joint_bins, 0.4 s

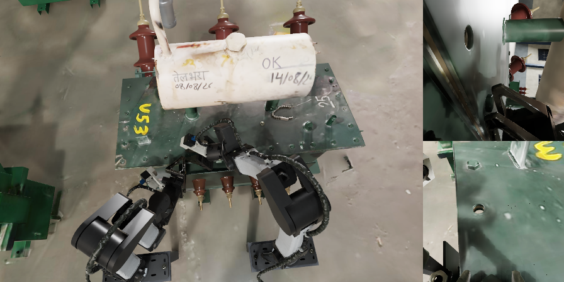R joints 23 109 52 12 -47 -33, 340 45 14, 15 86 -49, 97 -21 -7, 33. L joints -35 105 6 86 -11 -93, 299 64 21, 89 -38 -23, 21 -9 97, 92. Camera 58 -22 803, 38 -2 -92, -10 -100 -1

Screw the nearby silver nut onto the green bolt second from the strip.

129 128 129 128 129 128 0 128 128 128 128 128 128 254
